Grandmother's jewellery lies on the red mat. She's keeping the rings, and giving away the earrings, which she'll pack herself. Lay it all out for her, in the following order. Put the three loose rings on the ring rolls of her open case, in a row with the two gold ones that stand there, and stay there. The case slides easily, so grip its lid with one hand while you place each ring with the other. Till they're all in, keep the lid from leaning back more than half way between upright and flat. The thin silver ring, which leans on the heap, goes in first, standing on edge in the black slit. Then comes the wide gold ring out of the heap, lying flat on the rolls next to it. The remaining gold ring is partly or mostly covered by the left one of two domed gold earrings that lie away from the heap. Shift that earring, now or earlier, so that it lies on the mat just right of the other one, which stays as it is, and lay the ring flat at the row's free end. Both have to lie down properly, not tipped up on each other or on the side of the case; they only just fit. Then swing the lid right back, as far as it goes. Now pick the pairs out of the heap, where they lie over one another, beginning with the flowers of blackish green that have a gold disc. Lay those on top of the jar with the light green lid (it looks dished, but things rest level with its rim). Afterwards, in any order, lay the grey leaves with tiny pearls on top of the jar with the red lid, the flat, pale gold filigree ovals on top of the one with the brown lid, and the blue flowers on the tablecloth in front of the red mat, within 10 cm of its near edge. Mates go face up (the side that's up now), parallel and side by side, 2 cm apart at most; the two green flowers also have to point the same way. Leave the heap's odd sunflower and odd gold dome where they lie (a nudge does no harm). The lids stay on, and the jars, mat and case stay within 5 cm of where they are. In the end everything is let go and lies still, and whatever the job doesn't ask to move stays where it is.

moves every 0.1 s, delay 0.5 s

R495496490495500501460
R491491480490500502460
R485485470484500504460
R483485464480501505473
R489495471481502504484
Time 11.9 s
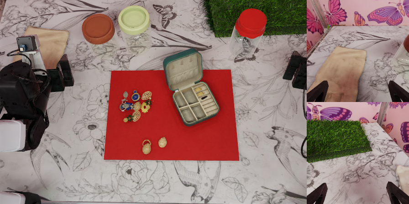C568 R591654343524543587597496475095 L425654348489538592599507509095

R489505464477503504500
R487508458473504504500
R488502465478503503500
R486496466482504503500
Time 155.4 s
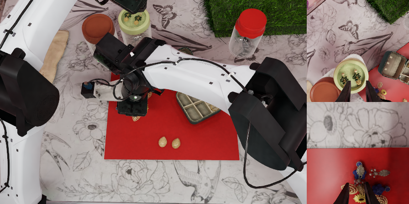C568 R476671317475597500503500600025 L487632366524593530577500437023

R497499504
R496499504
R497499503
R498499503
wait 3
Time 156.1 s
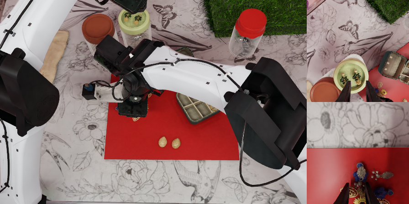C568 R476673317476597500503501600025 L487632366524593530577500437023

hold
hold
R500500501
R499500502
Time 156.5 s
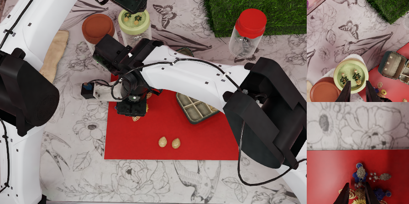C568 R475673318476597500503501600025 L487632366524593530577500437023

R499500502
R499500502
hold
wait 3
R500499501
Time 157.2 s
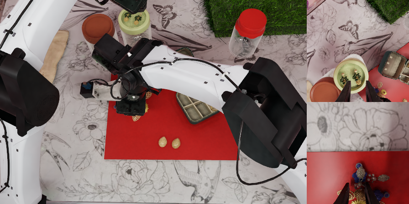C568 R475673319475597501503500600025 L487632366524593530577500437023

R500498501
R500498501
hold
R501498501500501501500
R501498502
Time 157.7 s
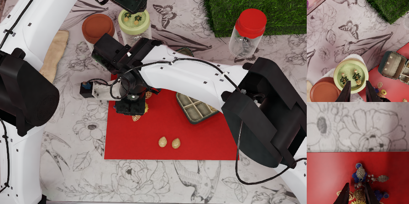C568 R474673319476597501503500600025 L487632366524593530577500437023

R501499502
R500499502
hold
hold
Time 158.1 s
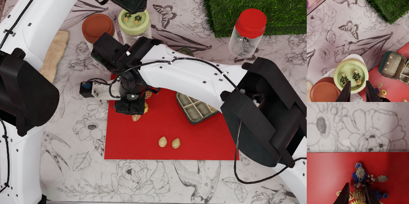C568 R474673319476597501503500600025 L487632366524593530577500437023

hold
hold
R499499500500500501495
R499499500500500501495
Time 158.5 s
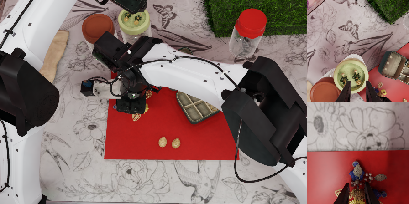C568 R475673320476597501504500600025 L487632366524593530577500437023

R499499500500500501495
R500499500500500501495
R500500499500500501495
R501500499499500500495
R501499499499500500495
R501499498499500500495
R501499498499500500495
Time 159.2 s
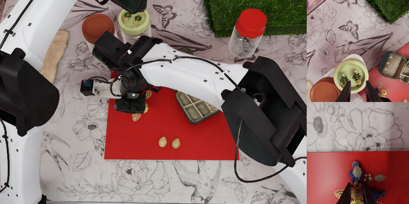C568 R475673320475597501504500600017 L487632366524593530577500437023

R501499498499500500495
R499481500502500503508
R497463501504500506500
R501463498504500506500
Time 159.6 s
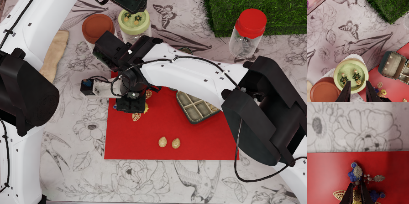C568 R475673320475597501504500600014 L487632366524593530577500437023

R503464496504500505500
R502468497503500505500
R499473500503500504500
R495475503504500505500
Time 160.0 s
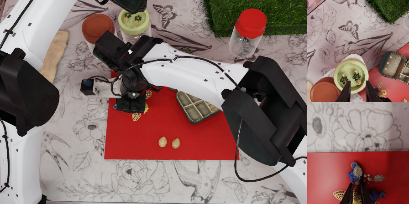C568 R475673320475597501504500600014 L487632366524593530577500437023

R492472505505500506500
R492478505504500505500
R493484505503500504500
R494489504502500503500
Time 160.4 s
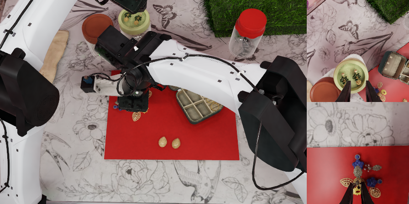C568 R476666319472596503504498600014 L487632366524593530577500437023

R494491504
R494494504502500502500
R494497503501500501500
R495500503
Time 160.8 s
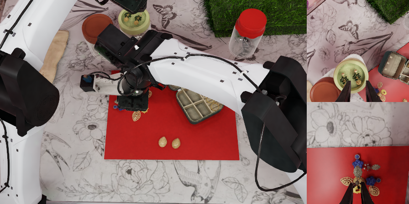C568 R476665319472596504504498600014 L487632366524593530577500437023

R495502503
R495502503
R495501503
R495502503
R495502503
R496502503
R496501502
R497499502
R497497502
R498497502
R499498501
hold
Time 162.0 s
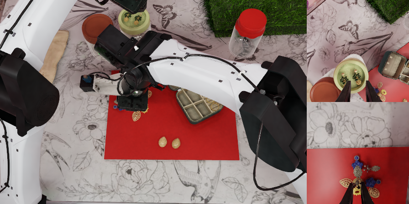C568 R476666320471596504504497600014 L487632366524593530577500437023

hold
hold
R513484501501506501500
R525468501502511504500
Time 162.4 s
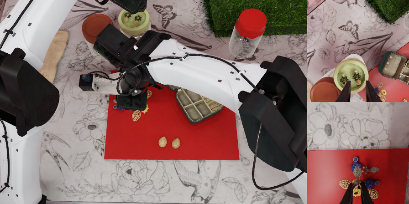C568 R475666320470595504504497600014 L487632366524593530577500437023

R549470496501519502500
R566471496501525501500
R570471502501528500500
R567474507500528499500
R557467522501526500500
R551459531502524501500
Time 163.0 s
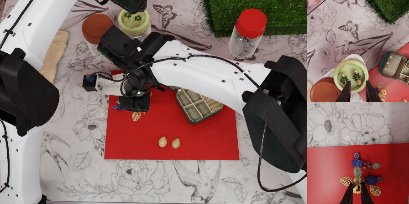C568 R479665319471596504509498600014 L487632366524593530577500437023

R551457534502523501500 L497492483501500502500
R551456533502521500500 L494485467502501503500
R552455530502520500500 L496483449503502503500
R553456527501520499500 L501477446505504501500
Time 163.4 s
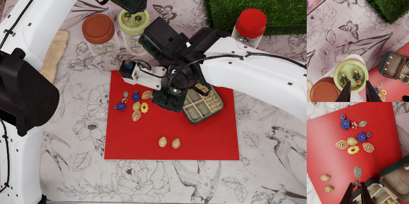C568 R500657319474596510534499594014 L487632366524593530577500437023

R553466526498520498500 L504492454506504500500
R553475526495520496500 L504513463504503500500
R553479526495520496500 L503539474502502501500
R553486525494520496500 L503551482502502501500
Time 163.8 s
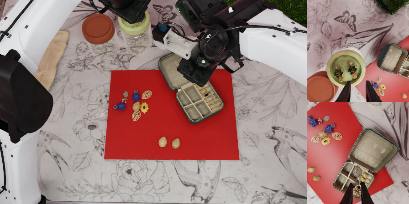C568 R515648331476596517556499583014 L485634358520595525577501436023

R552496522493521496500 L505553488504502499500
R550500522494521497500 L507550491505502498500
R544506523496520497500 L508547493505502498500
R539510525498518498500 L508548494504501499500
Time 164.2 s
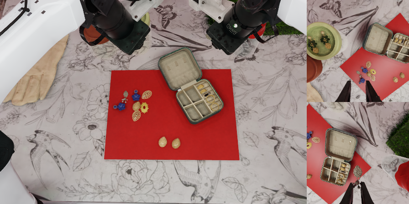C568 R531636344479595523573499569014 L485635339521595524572502431023

R529512518499513498500 L507537497504500499500
R520513512499509498500 L506529499503500499500
R511510506499505498500 L506516503502499498500
R506510503499503498500 L507509502501500498500
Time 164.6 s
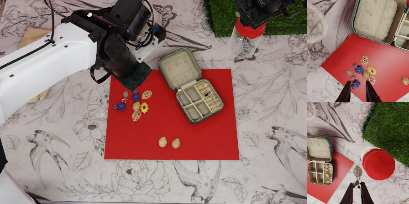C568 R547633354485596524586500551014 L484657330517597518569501428023

R504508502 L508501506502500497500
R503505501 L509497509502500497500
R503504500 L507498507
R503503499 L506498506
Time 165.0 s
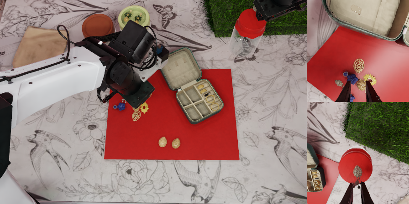C568 R556637360489597523592501540014 L485667326519596519568501427023

R504503499 L505499505
R504503499 L505500505
R503503499 L504500504
R502503498 L504500504
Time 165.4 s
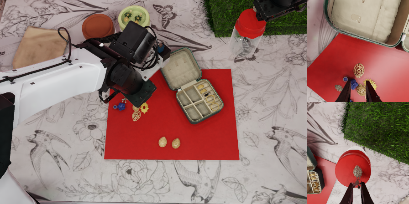C568 R557638360490597523592501539014 L487667328521595522568502427023

R501503498 L503500503
R501503498 L502501502
R500502498
R500500499
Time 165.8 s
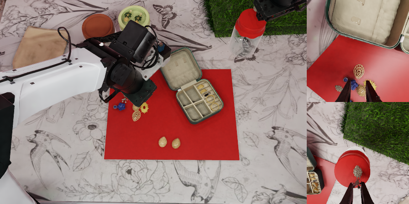C568 R557638361490597523592500538014 L487667328522595522568502427023

hold
hold
hold
R500500500 L500504500499500501506
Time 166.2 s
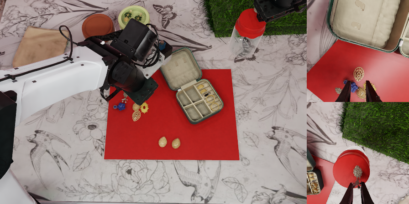C568 R557639360491597523593500538014 L488667329522595522568501427023

R499502500499500500500 L501508500498500502506
R499504500 L501512500497500502500
R499504500 L500513499497500502500
R499505501 L500511498497500502500
R499507501498500500500 L501509499
R499508501 L501509500498500502500
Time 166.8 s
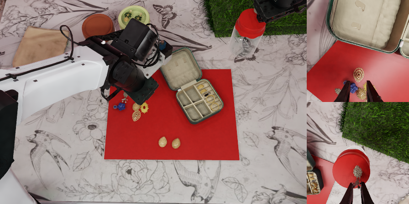C568 R557640360491597522593500538014 L488668329522595521568501427029

R500507501 L500507499
R499504501 L500506499
R500502500 L499506498
R500502500499500500514 L500505498
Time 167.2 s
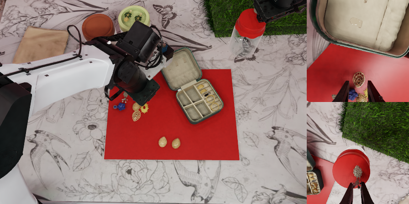C568 R557640360491597522593500538014 L488671329520596519568500427029

R500502501499500500507 L499504498
R500502501 L499503497
L499503497
L499503497
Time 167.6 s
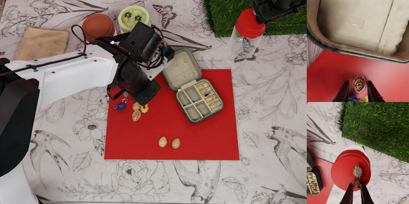C568 R557641360491597521593500538014 L489673330519597518569500427029

L499503497
L498503497
L498502497
L498502498
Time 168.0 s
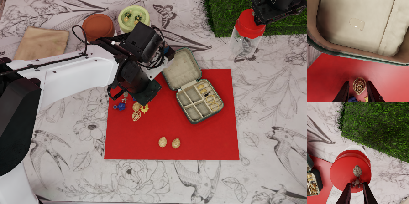C568 R557642360491598520593500538021 L489674330519596518569500427029

L498502498
L497502498
L497502498
L498502498
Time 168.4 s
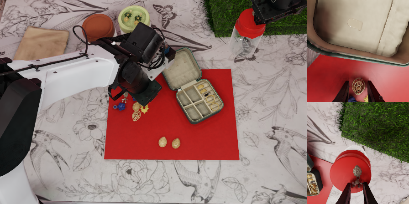C568 R557642360491598520593500538021 L489674330519596518568500427029

L498502498
L498502498
L498502497
L498502497
L498501498
L498501498
L498500498498500501495
L498501498498500501495
L498501498498500501495
L499500498498500501495
L500500498498500500495
L500500498499500500495
L500500498499500500495
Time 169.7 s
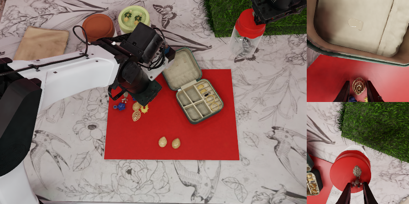C568 R557642360492598520593500538021 L489674330519597518568501427025

L500500498499500500495
L500500498499500500495
L500500498499500500508
L502488500502500498500
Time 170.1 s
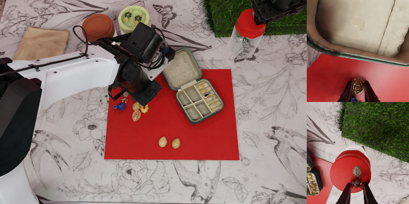C568 R557642360492598520593500538021 L489674330518597518568501427019

L503475502504500496500
L502470501506500495500
L503464503508500494500
L504463505509500493500
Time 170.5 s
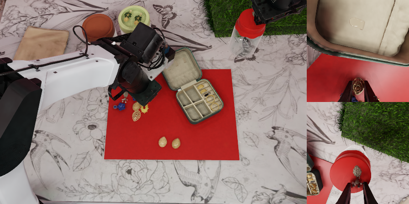C568 R557642360492598520593500538021 L489674330518597518568501427018

L504467506509500494500
L501480502506500496500
L499488499504500497500
L499492499503500498500
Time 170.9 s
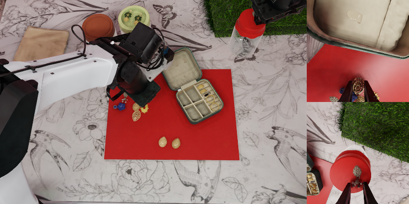C568 R557642360492598520593500538021 L488672328518597517568500427019

L500491500503500498500
L503490505504500497500
L505491508505500497500
L507493511504500497500
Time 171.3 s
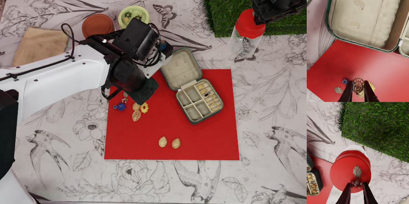C568 R557642360491598520593500538021 L488667328521596520568501427019

L506493511505500498500
L506492511505500498500
L506491511505500497500
L507491511505500497500
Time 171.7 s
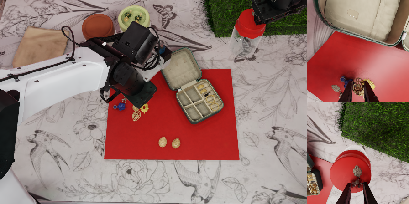C568 R557642360491598520593500538021 L487668327520596518568500427019

L507491511505500497500
L507491511505500497500
L506491511505500497500
L505492509504500498500
L503494506503500499500
L501496504
L500498502
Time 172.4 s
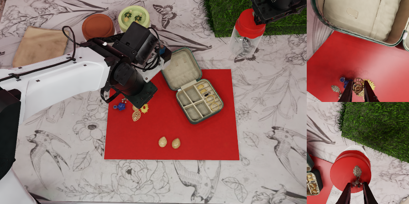C568 R557642360491598520593500538021 L487669327520596518568500427019

hold
hold
hold
hold
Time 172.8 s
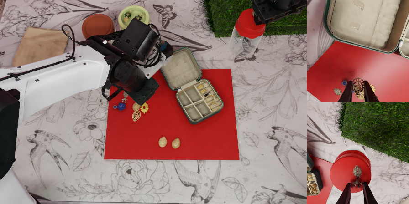C568 R557642360491598520593500538021 L489667329522595521568501427019

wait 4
L493478504501497500500
L485458508503494501500
R500483499505500500500 L480441512502492501500
R500466498509500501500 L474434514501489501500
R496465493509501501500 L470446512495488504500
R492468487508503501500 L468462506490488506500
R476476481505507502500 L467469504488488507500
